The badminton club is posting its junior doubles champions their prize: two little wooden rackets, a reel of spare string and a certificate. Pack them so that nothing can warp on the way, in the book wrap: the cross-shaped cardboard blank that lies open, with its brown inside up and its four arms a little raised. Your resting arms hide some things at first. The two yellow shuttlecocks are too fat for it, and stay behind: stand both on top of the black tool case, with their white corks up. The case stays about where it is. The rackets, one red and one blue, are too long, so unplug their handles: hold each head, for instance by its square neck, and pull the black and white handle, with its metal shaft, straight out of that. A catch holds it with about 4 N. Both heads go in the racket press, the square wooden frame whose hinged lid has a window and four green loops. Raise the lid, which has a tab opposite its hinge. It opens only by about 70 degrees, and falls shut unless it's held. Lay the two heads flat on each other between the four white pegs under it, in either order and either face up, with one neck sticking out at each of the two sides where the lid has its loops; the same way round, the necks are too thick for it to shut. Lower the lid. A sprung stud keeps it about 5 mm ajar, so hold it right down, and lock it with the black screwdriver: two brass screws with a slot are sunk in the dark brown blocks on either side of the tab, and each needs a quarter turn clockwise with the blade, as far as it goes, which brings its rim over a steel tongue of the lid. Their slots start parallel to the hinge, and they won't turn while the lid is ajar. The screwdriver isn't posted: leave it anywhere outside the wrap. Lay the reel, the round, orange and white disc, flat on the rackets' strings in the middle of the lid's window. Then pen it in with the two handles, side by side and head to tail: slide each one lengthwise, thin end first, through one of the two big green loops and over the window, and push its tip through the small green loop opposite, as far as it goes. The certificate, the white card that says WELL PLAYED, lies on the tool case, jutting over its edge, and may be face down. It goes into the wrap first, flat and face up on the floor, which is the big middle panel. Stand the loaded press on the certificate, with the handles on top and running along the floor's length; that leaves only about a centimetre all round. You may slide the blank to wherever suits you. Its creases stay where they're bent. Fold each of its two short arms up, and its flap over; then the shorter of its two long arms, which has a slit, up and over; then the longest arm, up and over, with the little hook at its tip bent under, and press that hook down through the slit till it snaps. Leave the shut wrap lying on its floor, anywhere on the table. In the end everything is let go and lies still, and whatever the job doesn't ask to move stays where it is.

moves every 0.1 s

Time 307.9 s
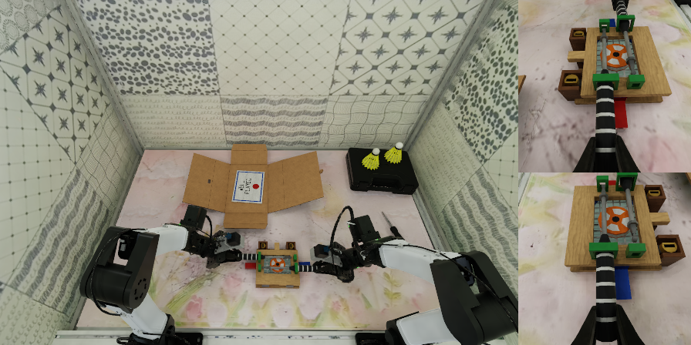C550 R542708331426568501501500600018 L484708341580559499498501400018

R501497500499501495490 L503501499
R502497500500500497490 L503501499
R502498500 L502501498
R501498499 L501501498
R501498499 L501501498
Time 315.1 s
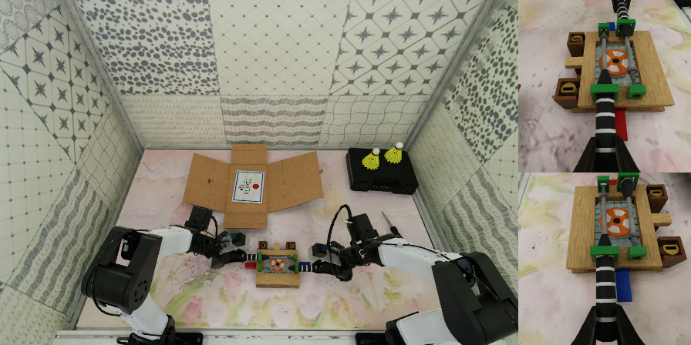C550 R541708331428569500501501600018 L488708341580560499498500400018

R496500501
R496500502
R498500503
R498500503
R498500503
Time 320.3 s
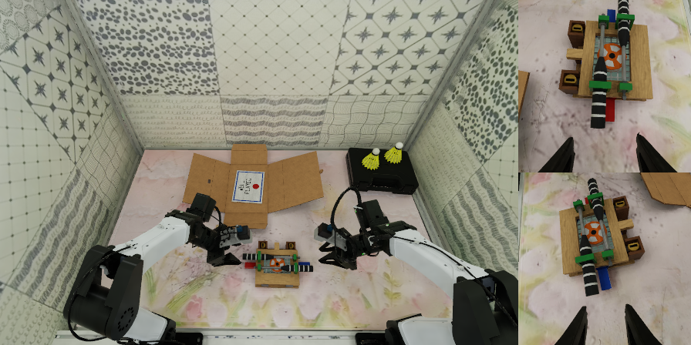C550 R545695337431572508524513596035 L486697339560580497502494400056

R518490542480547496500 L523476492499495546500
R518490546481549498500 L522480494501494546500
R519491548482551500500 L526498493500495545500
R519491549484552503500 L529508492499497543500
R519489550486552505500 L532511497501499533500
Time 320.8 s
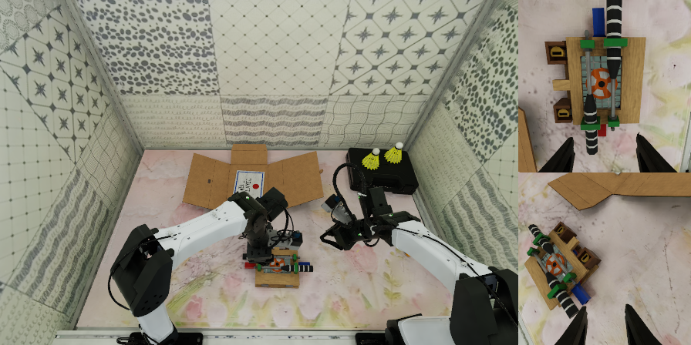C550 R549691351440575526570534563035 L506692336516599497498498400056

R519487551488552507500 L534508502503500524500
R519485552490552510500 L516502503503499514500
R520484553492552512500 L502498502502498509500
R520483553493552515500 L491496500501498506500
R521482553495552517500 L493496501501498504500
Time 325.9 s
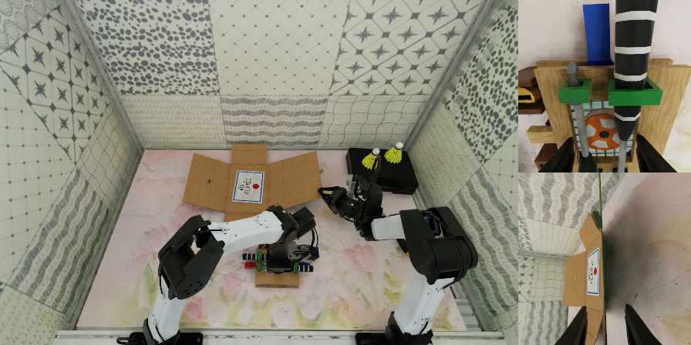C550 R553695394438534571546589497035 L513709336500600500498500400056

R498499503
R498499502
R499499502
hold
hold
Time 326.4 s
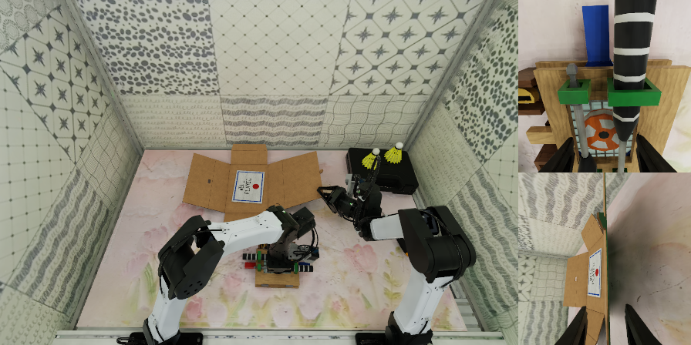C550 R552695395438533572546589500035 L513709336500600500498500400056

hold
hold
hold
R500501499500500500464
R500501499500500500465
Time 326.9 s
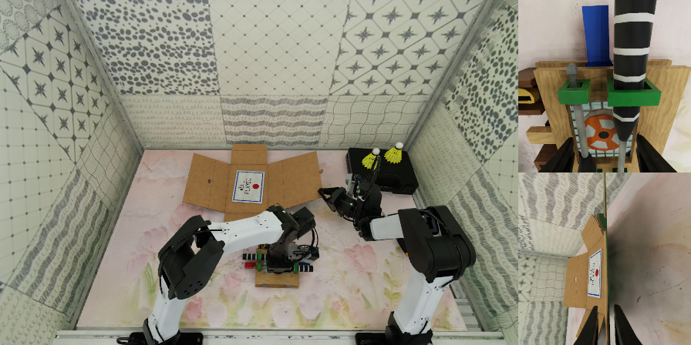C550 R552695395438532572546589500015 L513709336500600500498500400056

R500501499500500500485
hold
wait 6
L500499500500500500495
L500499500500499500495
L500499500500499500491
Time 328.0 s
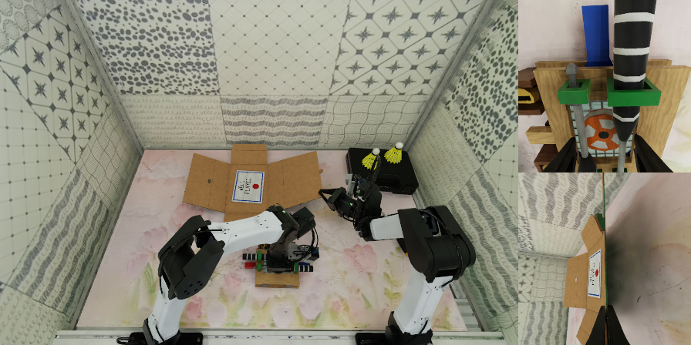C550 R552695395438532572546589499003 L513709336500600500498500400051

L500499500500500500491
L500499500500500500491
L500499500500499500491
L500499500500500500491
L500499500500500500491
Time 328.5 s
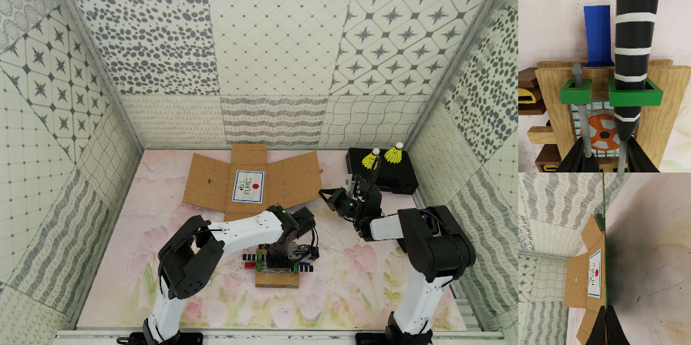C550 R552695395438532572546589500003 L513709336500600500498500400038

L500499499500500500491
L500499500500499500491
L500499499500499500491
L500500499500499500506
hold
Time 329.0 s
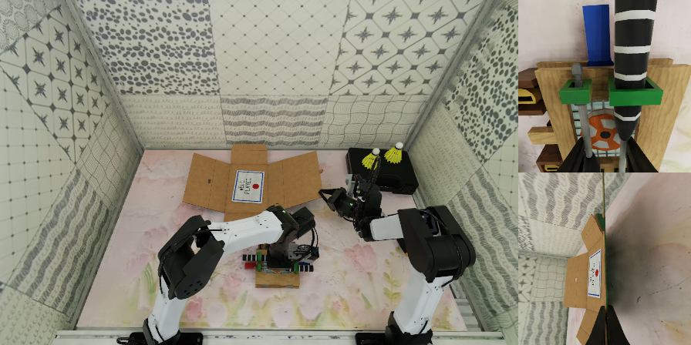C550 R552695395438532572546589500003 L513709336500600500498500400037

hold
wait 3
L491489494497499504500
L483479489495498508500
L489463493497491505500
L498448499500486501500
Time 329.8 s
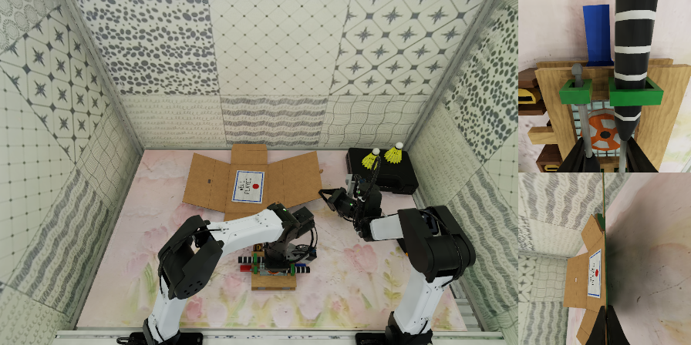C550 R552695395438532572546589499003 L510707334494600496501496400037

L508448508504479496500
L512454511506474494500
L506466508505471495500
L502474505503469497500
L502477505503469497500
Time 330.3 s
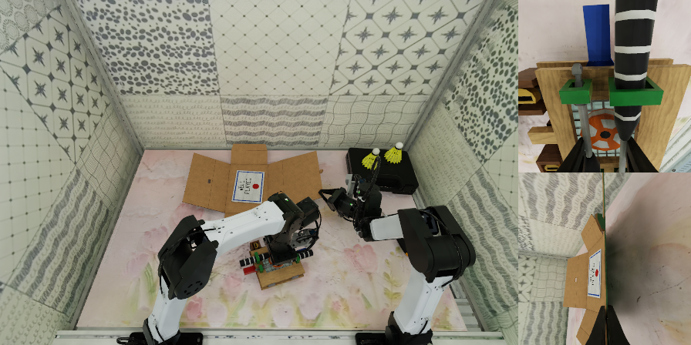C550 R552695395438532572546589499003 L512698336495600497535498406037

L504477507504469496500
L505478508504469496500
L505479509504468496500
L504479509504468497500
L504481510504468497500
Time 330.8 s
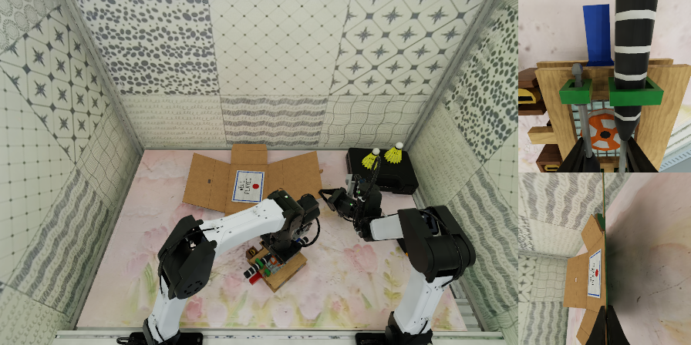C550 R552695395438532572546589500003 L513695336497600497567500426037

L503483510504468497500
L503484510504468498500
L503485510504468498500
L503484510504468498500
L503486510504468498500
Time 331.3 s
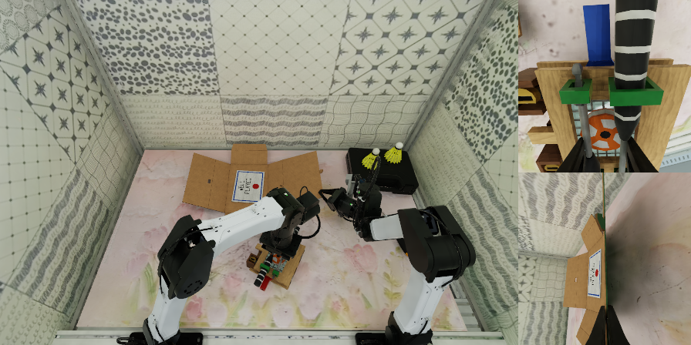C550 R552695395438532572546589500003 L513693337498600497590501457037

L502487510503468499500
L502487510503468499500
L502488510503468499500
L502490510503468499500
L501491509503468500500
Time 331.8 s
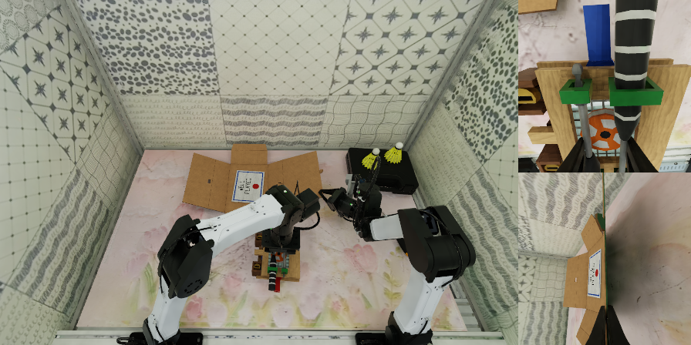C550 R552695395438532572546589500003 L513692338499600497600500491037

L502491510503468500500
L502490510503468500500
L501490510503471499500
L501490510503473499500
L501490510503479499500
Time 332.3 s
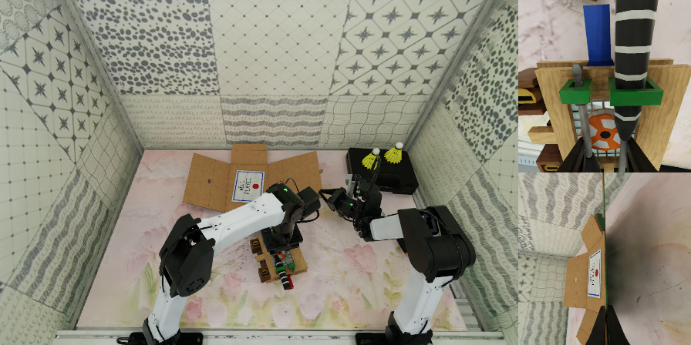C550 R552695395438532572546589500003 L514691339500600497595501531037

L502490509503485499500
L502490509503491499500
L501492508502495500500
L500492507
L500492506
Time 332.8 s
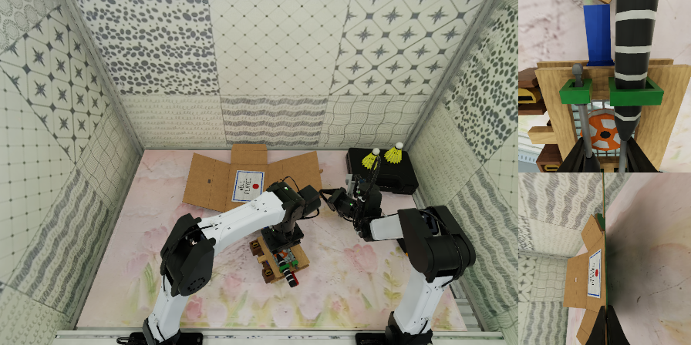C550 R552695395438532572546589500003 L514691340500600498591501541037

L499492506
L500493506
L499496504
L499498503
hold
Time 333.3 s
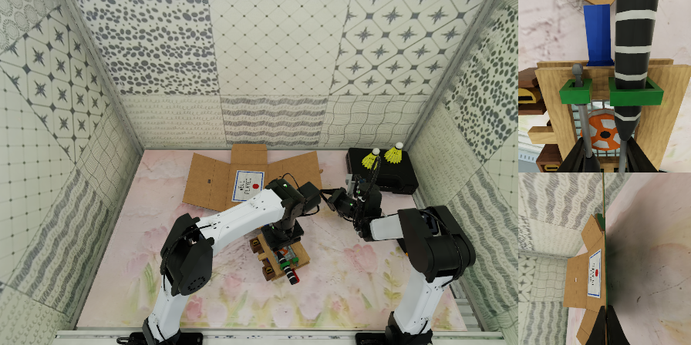C550 R552695395438532572546589500003 L514689341501600499591500541037

hold
hold
hold
hold
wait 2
R501501487500493500498
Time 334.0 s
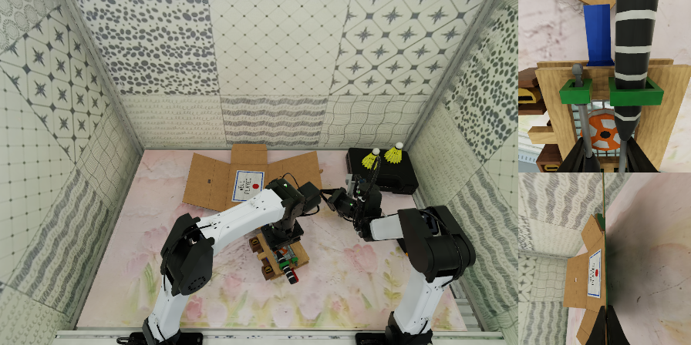C550 R552695395438532572546589500003 L514689341500600499591500541037

R501502474500486500498
R509505462499483500498
R515506455497482500498
R512505463497485500498
R512504462497485500498
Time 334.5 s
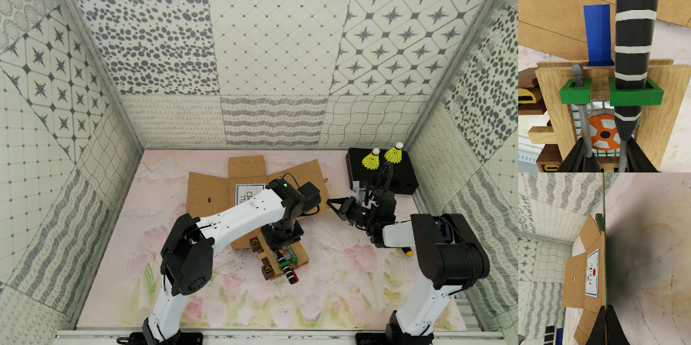C550 R558696384430533563547588505003 L514689341500600499591500541037

R513504460497485501498
R511505463497487501498
R513505461496487502498
R513506458496487502498
R511505461496488502498
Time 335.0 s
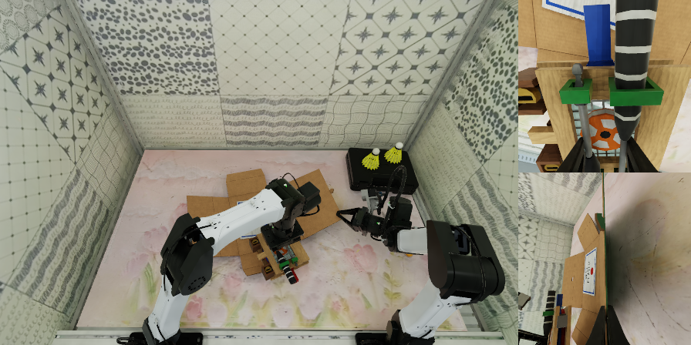C550 R565697373423534553547588511003 L514689341500600499591500541037

R512504458495489503498
R512503457495489503498
R509502463495491503498
R511499467497492503498
R512495474498494502498
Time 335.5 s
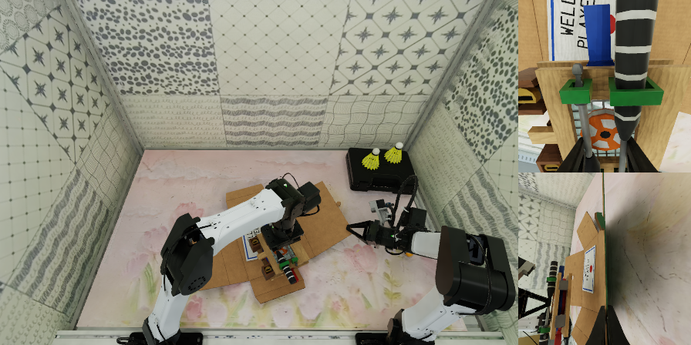C550 R570698360417534544544588515003 L514689341500600499591500541037

R512493479498495502498
R513492484499497502498
R511491488499497502498
R511491491499498503498
R509492494499498504498
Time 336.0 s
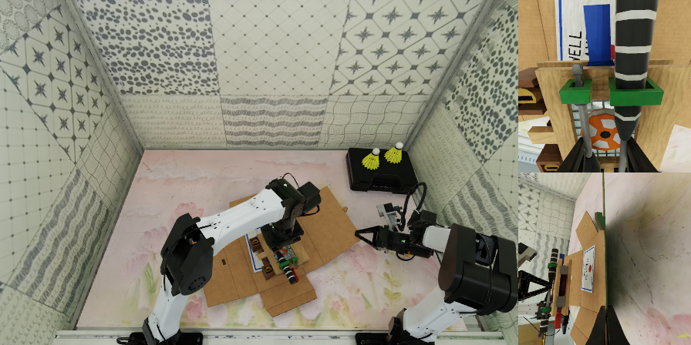C550 R576697355416536541546587518003 L514689341500600499591500541037

R507492496499499504498
R507492497500499504498
R508492498500500504498
R509492498499500504498
R508492499499500504498
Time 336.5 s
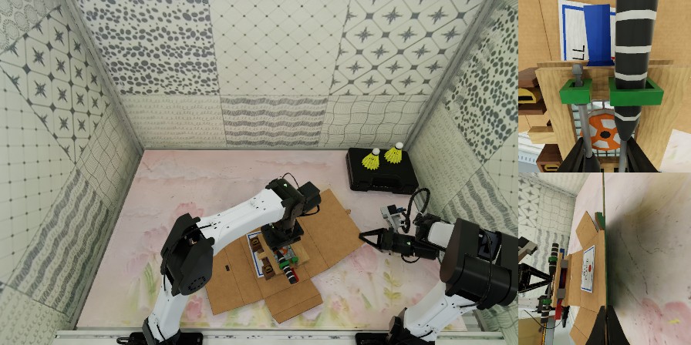C550 R578697353415536539546587519003 L514689341500600500591500541037

R506492501500501504498
R503492502499501504498
R502493502499502504498
R502493503499502504498
R503493504499502504498
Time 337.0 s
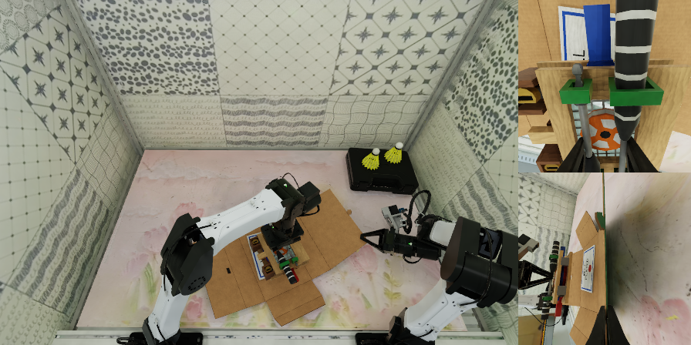C550 R579697352415535538545587520003 L514689341500600500591500541037

R503493504499502504498
R502494503498502504498
R500495502498502504498
R499496500498501504498
R499496500498501504498
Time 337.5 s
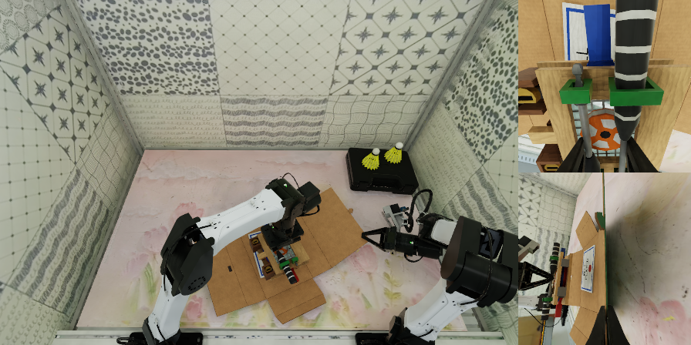C550 R580696353415535539546587521003 L514689341500600500591500541037

R498496500498501504498
R498496500498501504498
R498496500499501504498
R498497500499501503498
R499498500
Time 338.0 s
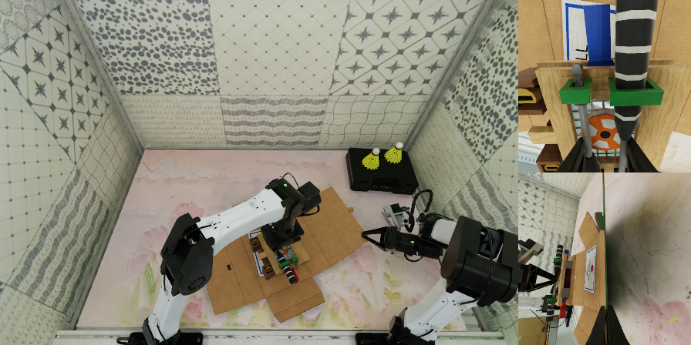C550 R579695354414533539543588519003 L514689341500600500591500541037

hold
hold
hold
hold
hold
R499501499500500499534
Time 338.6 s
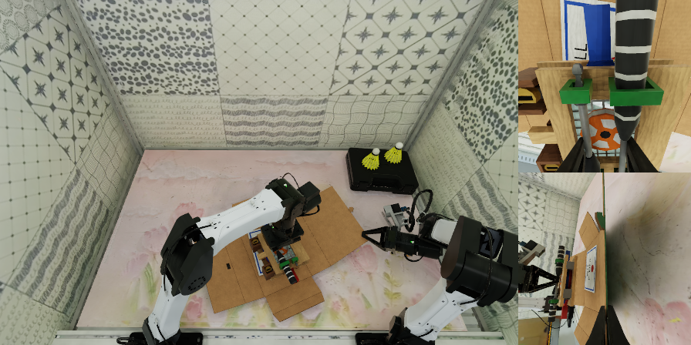C550 R579695354414532540542589518007 L514689341500600500591500541037

R500501499500500499534
R500503498500499498524
R501504499501499497500
R501504499501499496500
R501504499501499496500
R502507487497496495500
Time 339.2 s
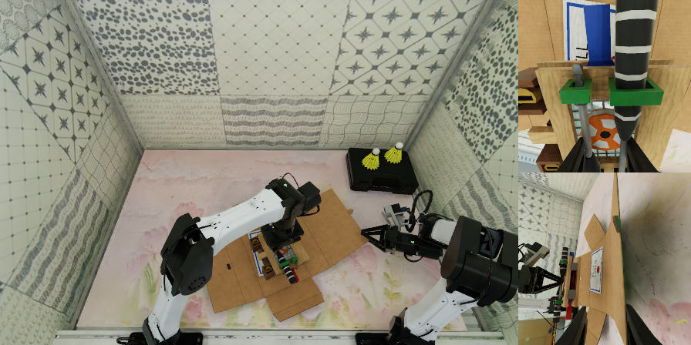C550 R579694353414531540540590518035 L514689341500600500591500541037

R503510474492493495500
R526508476485501489500 L497506508500501500500
R547506484480508483500 L493512517
R542490486485511474500 L491518525500503500500
R527474484490510467500 L489521529500503500500
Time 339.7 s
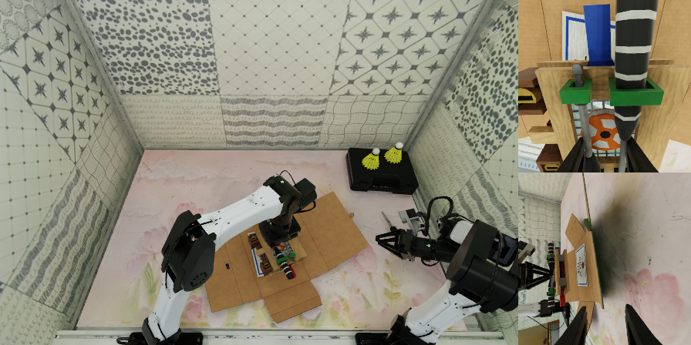C550 R591693348424549542556583504035 L512692347500600499591500541037

R509467485496506469500 L493516519500504500500
R502472489497505475500 L497509509500504500500
R502492493494504486500 L500503501500503500500
R504503496492504493500 L500502499
R506505499494503496500 L500502498
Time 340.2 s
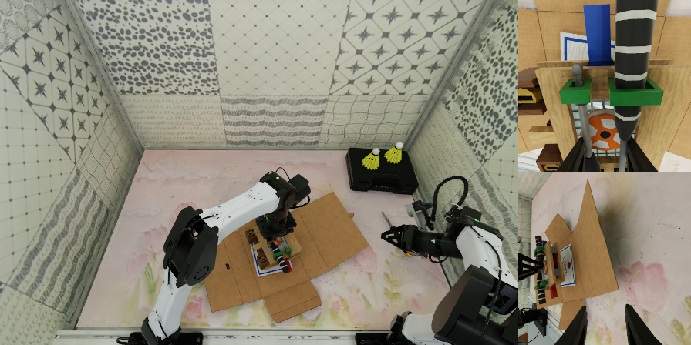C550 R591684345439565545574567502035 L511695351500600500592500540037

R505503500496503497500 L500502498
R505502501497502497500 L500502498
R505502501498502497500 L500502498
R504501501499501497500 L500502498
R503499502 L499502498
